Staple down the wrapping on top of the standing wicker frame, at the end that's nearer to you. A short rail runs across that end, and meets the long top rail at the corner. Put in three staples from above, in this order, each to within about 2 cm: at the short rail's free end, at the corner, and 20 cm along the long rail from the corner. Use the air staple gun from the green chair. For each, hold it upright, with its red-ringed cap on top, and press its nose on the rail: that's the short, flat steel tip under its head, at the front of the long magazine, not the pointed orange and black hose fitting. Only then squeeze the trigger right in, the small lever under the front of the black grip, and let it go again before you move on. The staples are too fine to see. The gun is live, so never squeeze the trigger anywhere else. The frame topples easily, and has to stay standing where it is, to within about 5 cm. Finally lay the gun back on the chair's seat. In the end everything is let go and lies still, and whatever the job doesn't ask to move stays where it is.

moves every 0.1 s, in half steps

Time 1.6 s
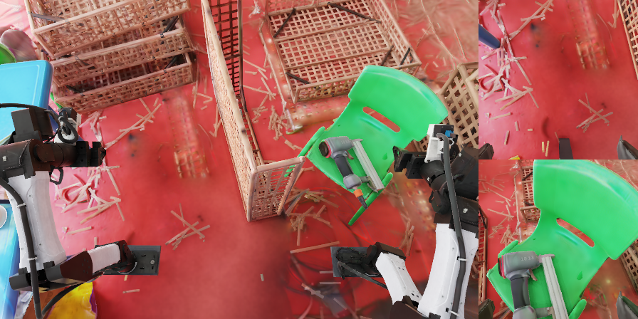C566 R619682339501554584600498500092 L396685338501590544600499500092

R496508501496498501494
R492516503492496503494
R484534505484492505500
R473552510476486508500
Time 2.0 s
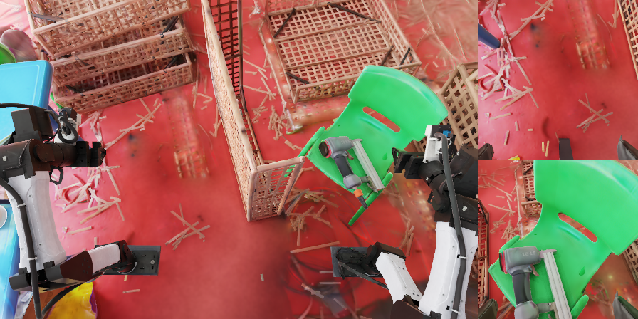C566 R618685339499559581600500501087 L396685338501590544600499500092

R461570514468480511500
R456578515465478514500
R452582516464474515500
R449584516464474515500
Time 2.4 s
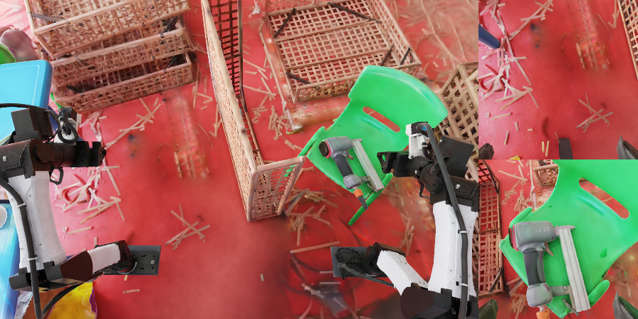C566 R613699342487575565599509510087 L396685338501590544600499500092

R448588514462472516500
R446590511462472516500
R447596510462472516500
R447602510462474516500
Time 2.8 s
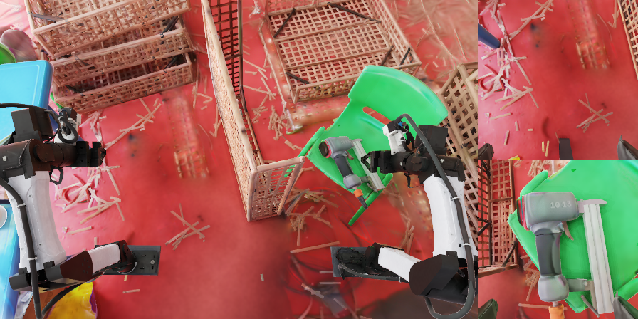C566 R606715345474586545596520518087 L396685338501590544600499500092

R449598506465476516500
R452592503469476516500
R462566503480482513500
R470546503487484510500
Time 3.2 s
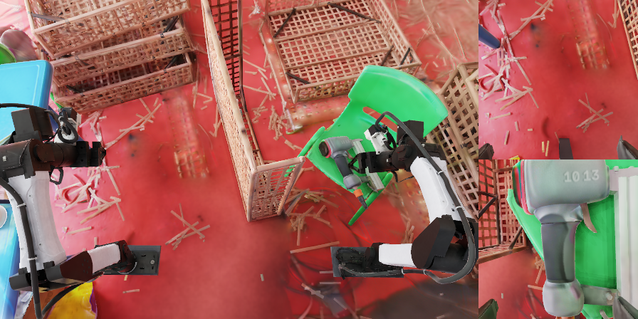C566 R601729345465590526593529522087 L396685338501590544600499500092

R478524501493488508500
R483512500496492505500
R486506501501494504500
R486502501501494504500
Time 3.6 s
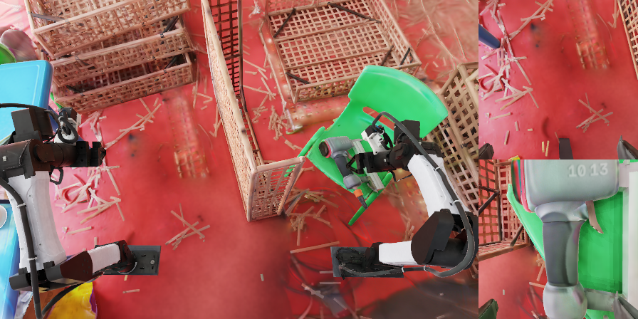C566 R601731345464590524592531523087 L396685338501590544600499500092

R486504501501494504500
R487504500501494504500
R490504500
R493504498
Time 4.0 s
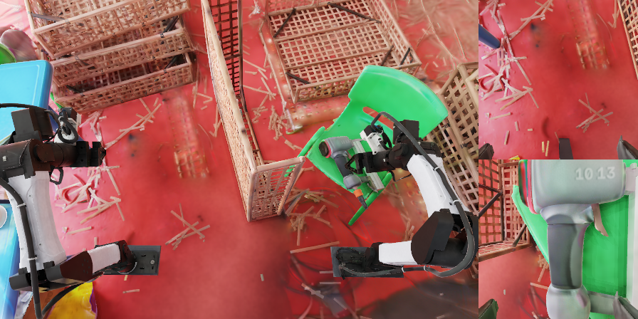C566 R599731346462589524591532525087 L396685338501590544600499500092

R496504498
hold
hold
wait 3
R498508501
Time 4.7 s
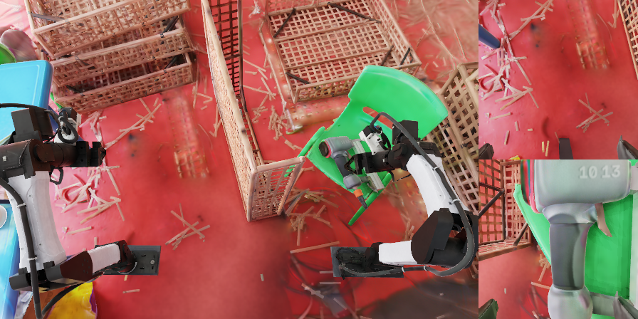C566 R599731346462589524591532526087 L396685338501590544600499500092

R497516502
R493536500
R490550500
R489562498
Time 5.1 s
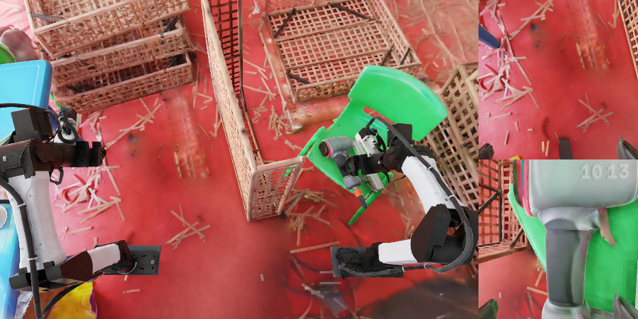C566 R597737347461589525591532528087 L396685338501590544600499500092

R489566498496502501500
R492560499494502502500
R494552499493504500500
R496538501
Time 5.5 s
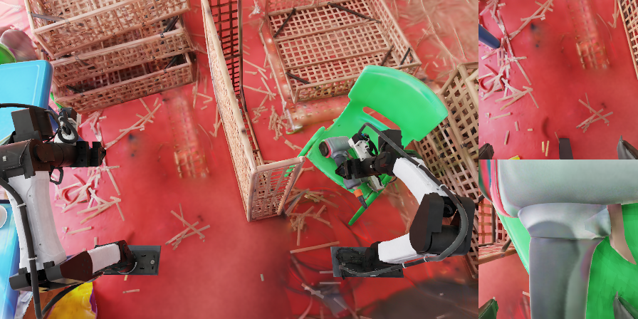C566 R596748347461589523590532528087 L396685338501590544600499500092

R497528502
R500518503
R501512502
R502506499
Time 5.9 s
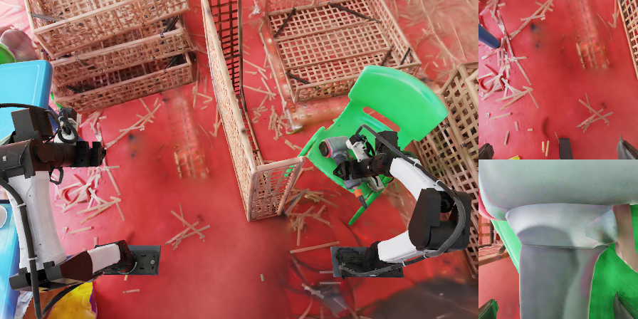C566 R595751347461589523590533528087 L396685338501590544600499500092

hold
hold
hold
hold
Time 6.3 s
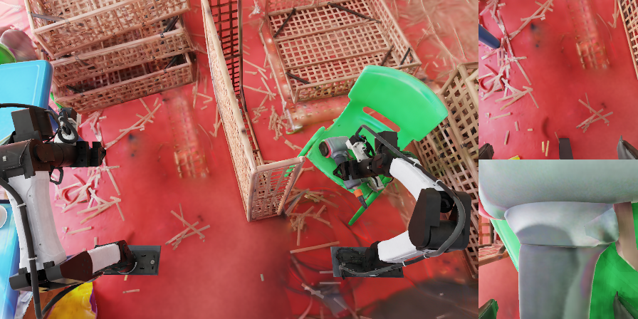C566 R595751347460589522590533527087 L396685338501590544600499500092

hold
hold
hold
hold
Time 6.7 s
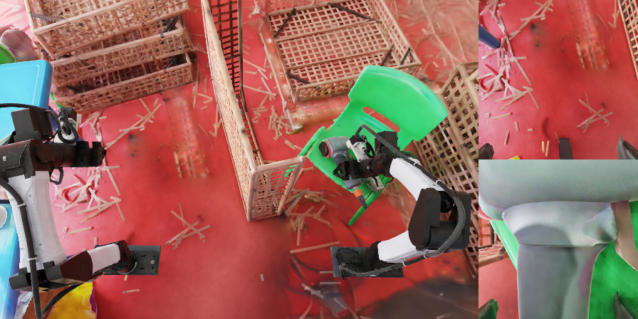C566 R595751347461589522591533526087 L396685338501590544600499500092

R503500500502500499460
R501500502502500499460
R500500500500500500460
R498498501501498502460
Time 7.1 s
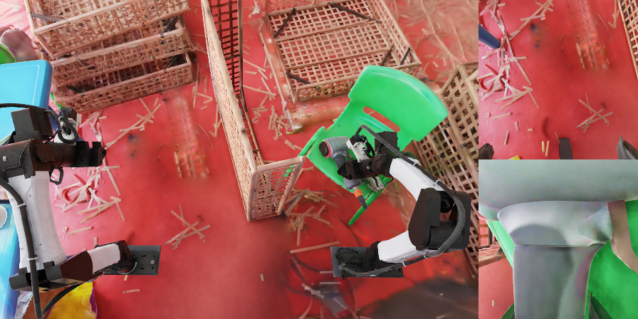C566 R596751347462590523591532526048 L396685338501590544600499500092

R500498500501498502460
R500498500501498502460
R498490501
R498482501
R500460500
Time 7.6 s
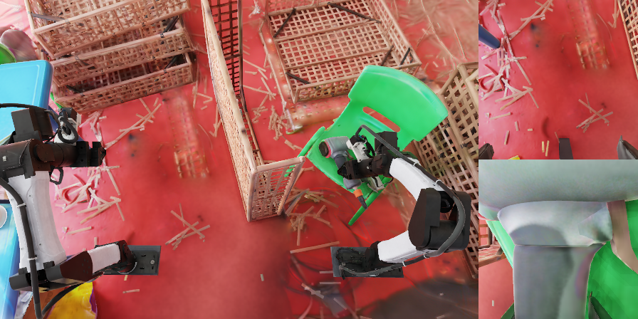C566 R596751347462590522591533525048 L396685338501590544600499500092

R500436503
R499402506
R500370513514500502490
R498348527524498502490
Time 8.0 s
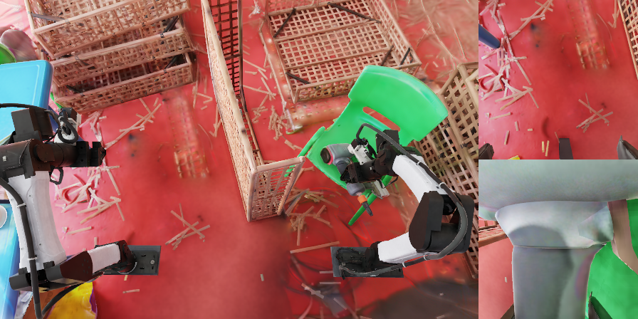C566 R596746339463593507592535519048 L396685338501590544600499500092

R496364551535498504490
R493356560542498506490
R491368552538496507490
R492376539535496506490
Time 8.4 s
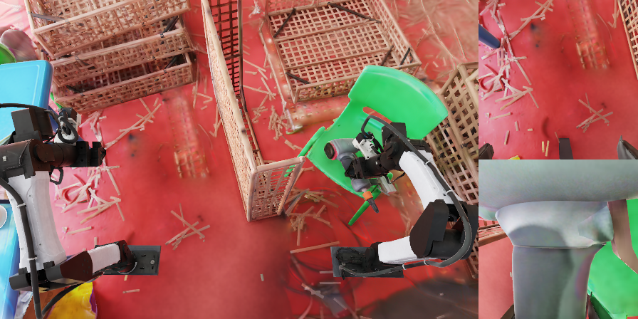C566 R597736340464593509592534519048 L396685338501590544600499500092

R491394542536496508490
R491406542536496508490
R491414542535496506490
R490416540535496506490
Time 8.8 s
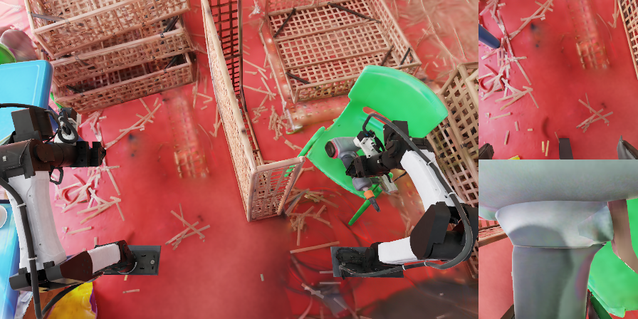C566 R597734340464593510592533520048 L396685338501590544600499500092

R491416542535496506490
R490422537533496508490
R490442530525496506490
R492468516514496505490
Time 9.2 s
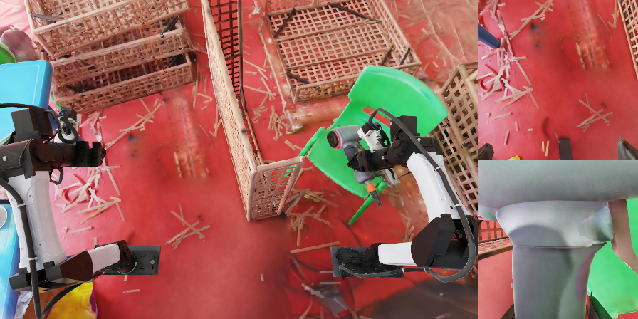C566 R596724344462590521591532525048 L396685338501590544600499500092

R496492508
hold
hold
hold
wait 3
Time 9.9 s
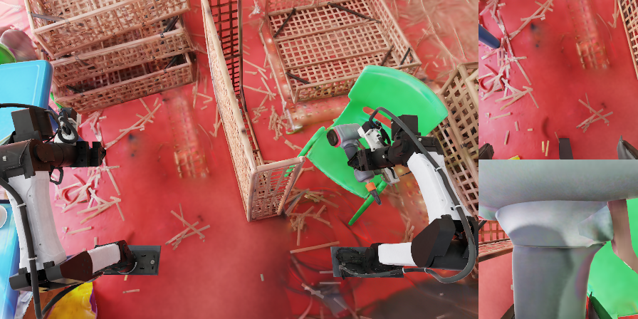C566 R595723345462590523591532526048 L396685338501590544600499500092

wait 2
R501496504501504502490
R500488510502508503490
R497470520507516510490
R496452531511524514490
R492428543517534520490
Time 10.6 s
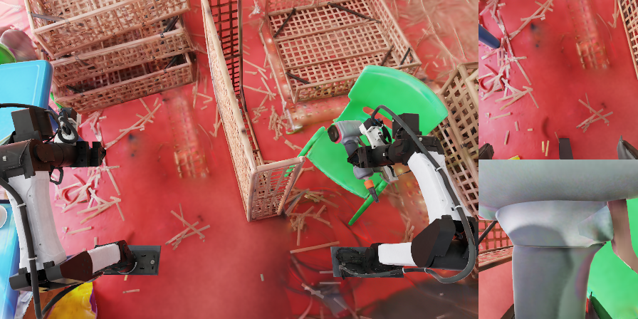C566 R595721348460588527591535522048 L396685338501590544600499500092

R493410550521540522490
R490394547522542526490
R486386541523542530490
R478380534522538536490
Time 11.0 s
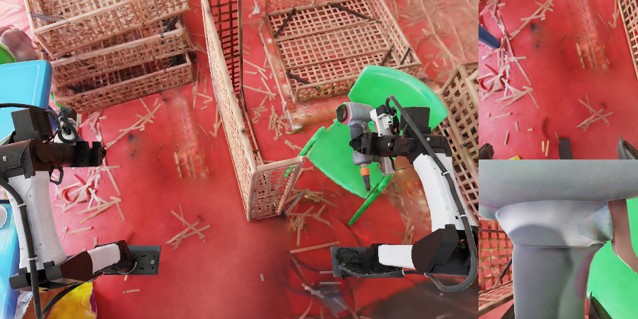C566 R593709356457579544589544508048 L396685338501590544600499500092

R474378529522536539490
R468372521520532543490 L510496503503500498500
R461368514521528544490 L518492504504498495500
R451362502519522546490 L540482510510496487500
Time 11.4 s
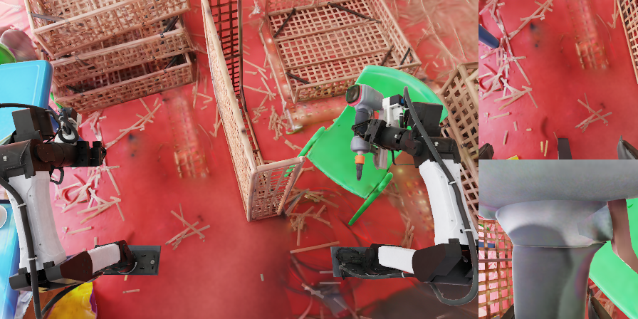C566 R589694360451565558579561498048 L397685338501590544600498501092

R444358492519518548490 L562470516516494481500
R438354481517514550490 L584456522521492472500
R435352476517510552490 L598444521525488466500
R434354465514508552490 L604434515526488461500
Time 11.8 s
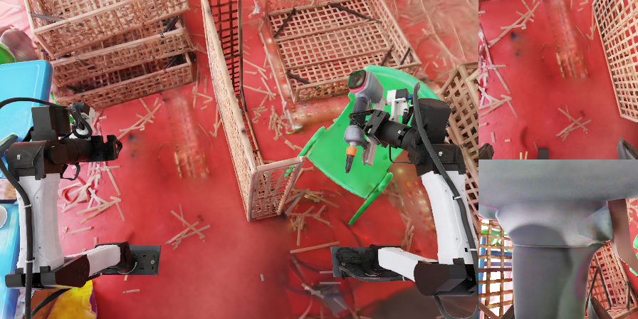C566 R579676359441548565561579498048 L411682342511586550599487501092

R434356459514504552490 L604428509525486456500
R436358445510502553490 L602422499522486453500
R437360439508498551490 L603420491520488450500
R440360433506496551490 L602420483517490450500
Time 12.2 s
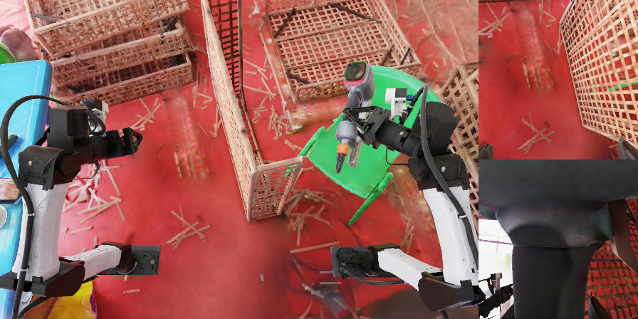C566 R568659351429530563538592500048 L428675343525578558595468502092

R441362432507496550490 L600420477515492446500
R447364425506494551490 L596420471510492447500
R454368422503494550490 L590422463505494446500
R465374419500492547490 L583422458502496446500
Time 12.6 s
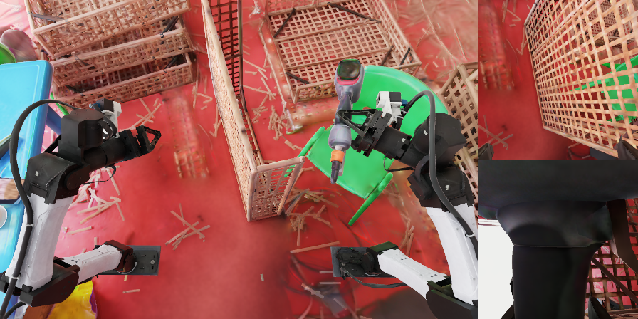C566 R556642339417511555514599501048 L444667339542568560585447502092

R469378418498492547490 L580420453499498446500
R474380415498490547490 L576418445498500447500
R477382415498490547490 L575418444495502446500
R482388419496492545490 L567420440493504448500
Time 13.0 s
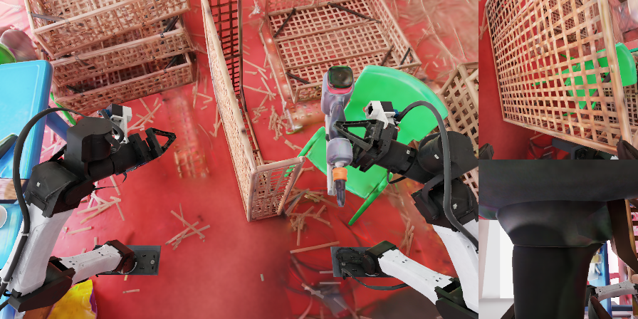C566 R547629322409495540493600496048 L458659332558558558570429502092

R485394426495496544490 L561420437490504447500
R487416440495504534490 L554422432487506450500
R490436453496512528490 L549422428484508452500
R490462470499522518490 L547422425481510452500
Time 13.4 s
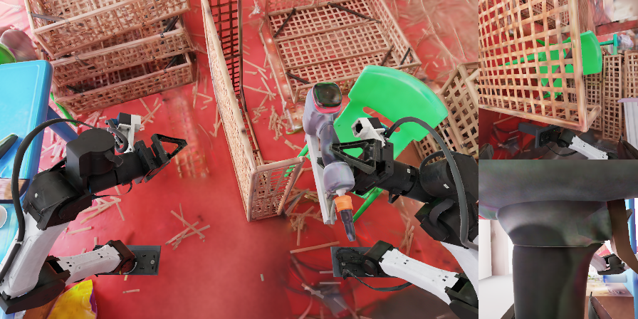C566 R540620306405486527482598489048 L468652323571548551553416506092

R491480482501530512490 L544420425481512452500
R495494496503536508490 L536424428482510456500
R496502508505538504490 L531428434484510459500
R502506523504540502490 L519438448488506467500
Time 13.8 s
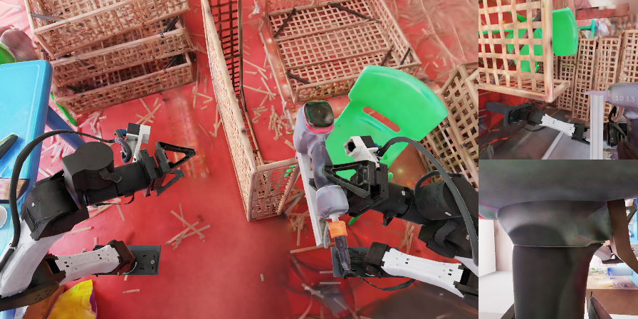C566 R536619296405484526480597489048 L476645313582538542537408511092

R504510532503538500490 L510450463491504474500
R507512540503534500490 L500462477494500482500
R510510540503530500490 L496466485499500486500
R509506536503526500490 L493468488502500489500
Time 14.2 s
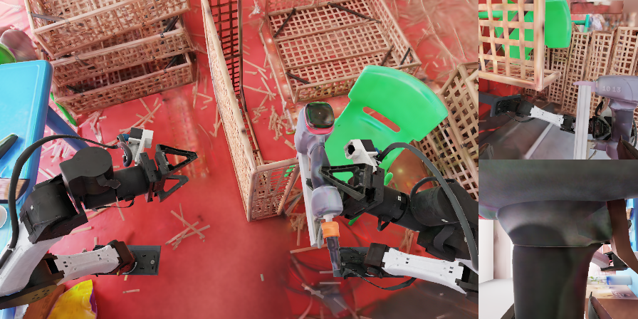C566 R535620297407484532480598490048 L478643310585536539532407516092

R510500530504522502490 L493470490506500491500
R510500527504520502490 L493470490506500491500
R509500526504520502490 L491472492506500491500
R508500524502518503490 L492476493505500494500
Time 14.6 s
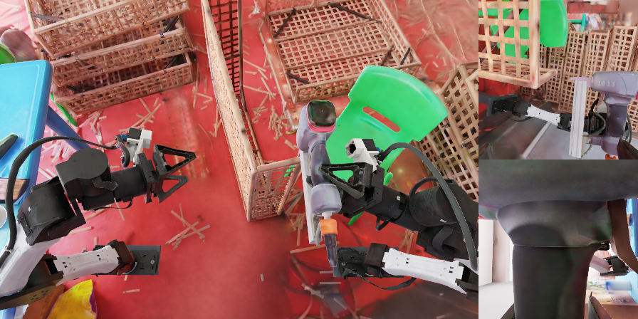C566 R535621299408484536480598492048 L477641309586533539530406515092

R507498520502514503490 L494482495
R508498514501512502490 L497488500
R506496508501506502490 L498496501
R504498502
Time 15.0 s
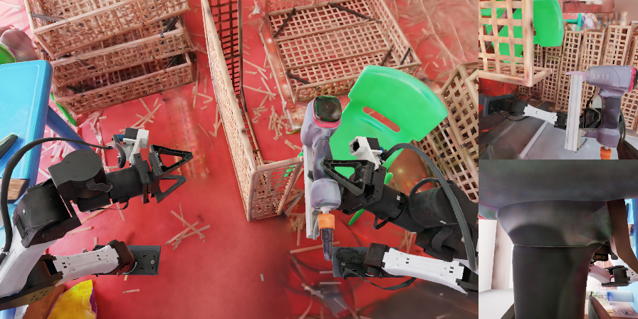C566 R536621301410483541479598494048 L477639309586531539528405514092

hold
hold
hold
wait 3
R497502500 L510500500502502499500
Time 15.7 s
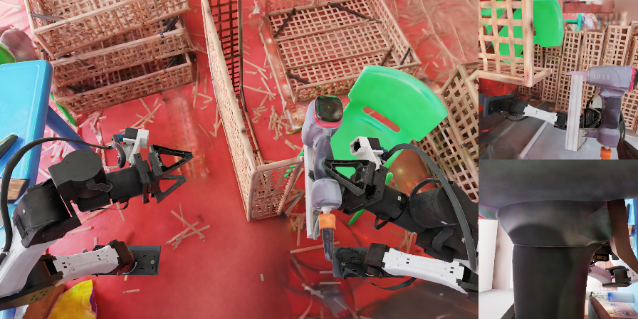C566 R536621301410483541479598495048 L477639309587531539528405514092

R497504500 L519500498500502497500
R494508499500500497490 L544500495502508493500
R493512498 L567508493501510492500
R494514495501500494490 L585522494497512492500
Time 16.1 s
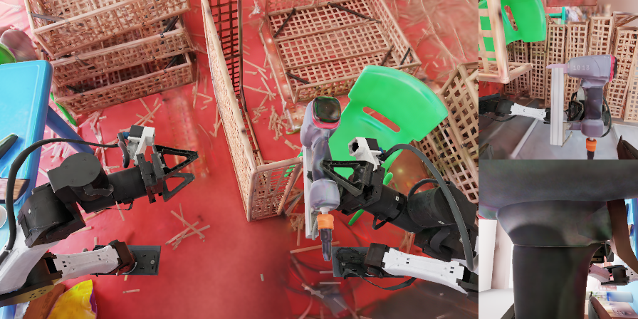C566 R536622301410483540479598495048 L483633307591520537519402506092

R494516495502500493490 L595538497493512498500
R496512495501502494490 L579540499493510500500
R498514497502502493490 L578538494493510498500
R498516497502502493490 L584530492495512494500
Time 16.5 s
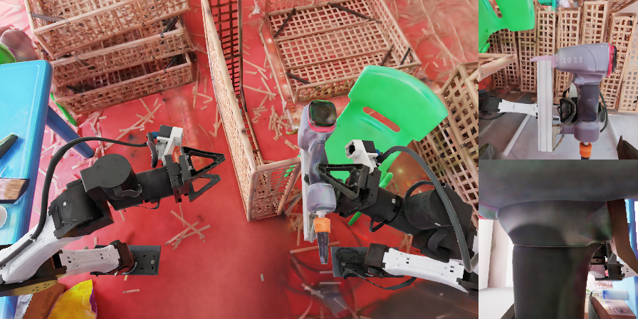C566 R535623300409485540481598495048 L496633306594513531513401504092

R499516498502504493490 L575534494493512498500
R498518497501502494490 L581542495493512500500
R499520498 L587538490496514498500
R502518499502502496490 L576536488496514498500
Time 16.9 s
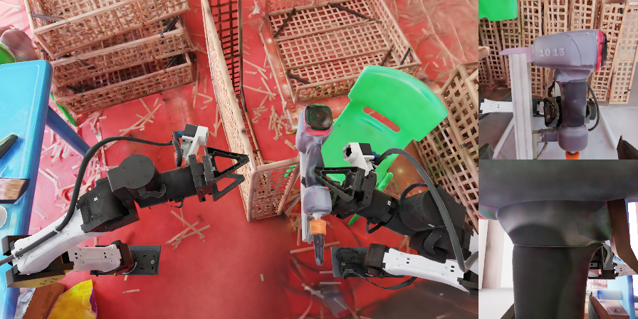C566 R534627299409487540484599495048 L508632305596506526506400501092

R502520499 L576544491494512502500
R503516498 L576540491494512502500
R505512496 L563536491494512502500
R503512498 L555530494495510504500
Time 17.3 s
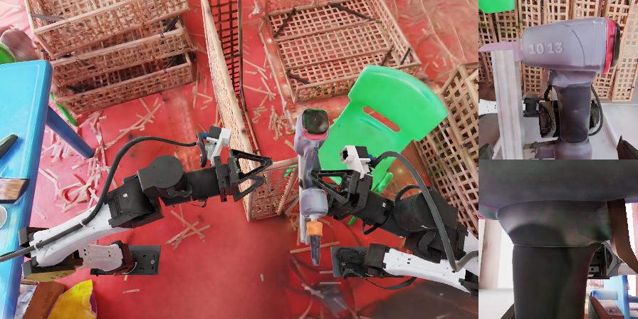C566 R533630299409488540485599496048 L518636305597506522505400501092

R503514498 L545516494496508501500
R503512498 L536508491497508500500
R502512499 L534508492497506500500
R500512500 L532504493497506500500
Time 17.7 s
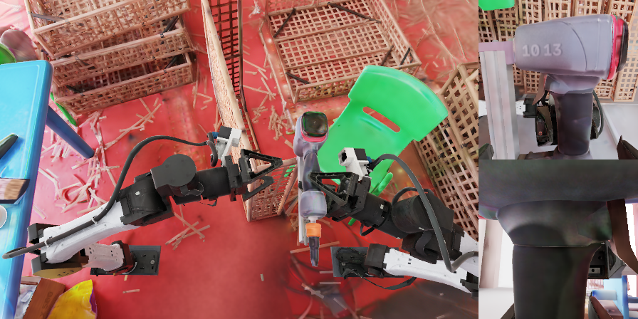C566 R533632299409487540484599497048 L522637306598505521505400501092

R498514501 L532504493497506500500
R497514502 L525508496
R495518504 L524508495
R494522505 L524506495
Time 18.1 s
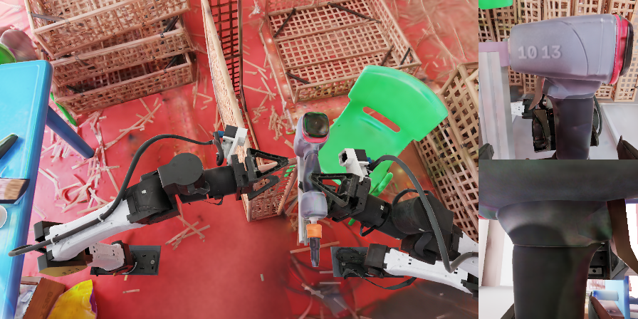C566 R534632299409485540483598498048 L525637306598505521505400501092

R492524503496502495490 L526506495
R491524504495502494490 L524508495
R489526506495502494490 L522510493
R490528507495502494490 L521508494
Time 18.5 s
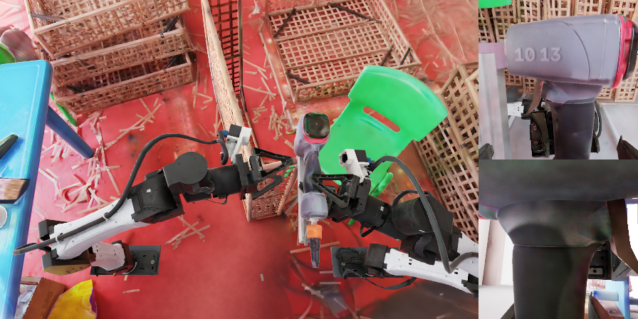C566 R534633299410484539482598499048 L527637306598505520505400501092

R489528506495502494490 L518506494
R488526507494502492490 L515506494
R488526507494502492490 L512508493
R489526508494502492490 L512508493
R489526508494502492490 L512508493
R489524508494502492490 L512508493
